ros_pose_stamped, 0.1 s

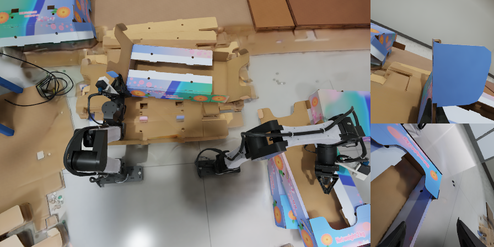R -133 -541 282, -87 -3 -49, -41 59 69, 64. L 388 192 232, 98 -7 16, -13 -90 41, 3. Camera -151 -29 1017, 36 -6 -93, -8 -100 3
right_pose: {position: {x: -0.1331, y: -0.5408, z: 0.2816}, orientation: {x: 0.396, y: -0.766, z: -0.215, w: 0.459}}
right_gripper: {position: 0.0644}
left_pose: {position: {x: 0.3885, y: 0.1921, z: 0.2320}, orientation: {x: 0.638, y: 0.115, z: 0.737, w: 0.190}}
left_gripper: {position: 0.0031}

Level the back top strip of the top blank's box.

right_pose: {position: {x: -0.0987, y: -0.5297, z: 0.2721}, orientation: {x: 0.372, y: -0.790, z: -0.149, w: 0.463}}
right_gripper: {position: 0.0609}
left_pose: {position: {x: 0.3885, y: 0.1920, z: 0.2319}, orientation: {x: 0.638, y: 0.114, z: 0.737, w: 0.190}}
left_gripper: {position: 0.0000}
